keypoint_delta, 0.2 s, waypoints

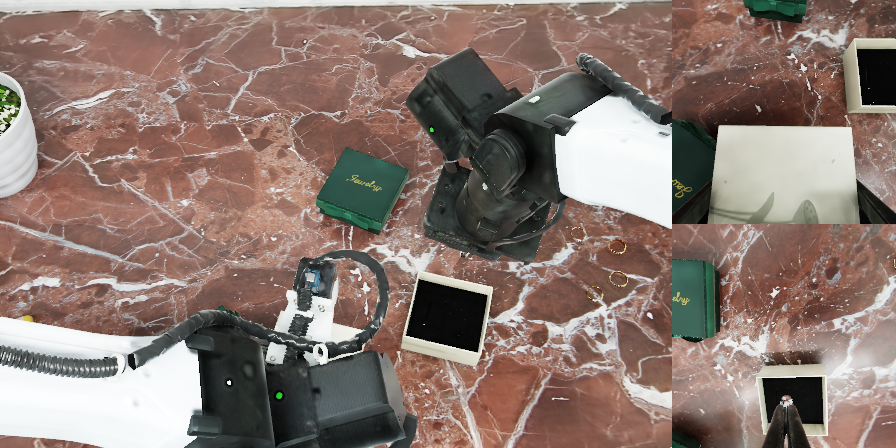R 133 617 387, -2 97 26, 93 11 -34, 4. L -27 650 266, 14 78 62, 97 1 -23, 88. Camera 727, 0 83 55, 100 0 0

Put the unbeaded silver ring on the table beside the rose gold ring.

R582523519471493507460498509 L500500500496500501504500499
